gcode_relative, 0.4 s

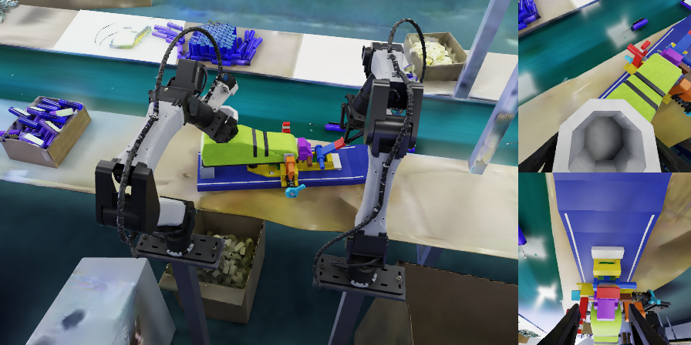R 343 -148 133, -8 33 -94, -96 -26 -1, 51. L 253 163 194, 61 -30 -74, -50 -87 -6, 84. Camera -579 -89 970, 66 12 -74, 19 -98 0

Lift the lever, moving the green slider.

T1 G91 G1 X-0.9 Y0.6 Z-0.1 A0.1 B0.1 C0.1 S51.8
T2 G91 G1 X0.0 Y0.0 Z0.0 A0.0 B0.0 C0.0 S84.8
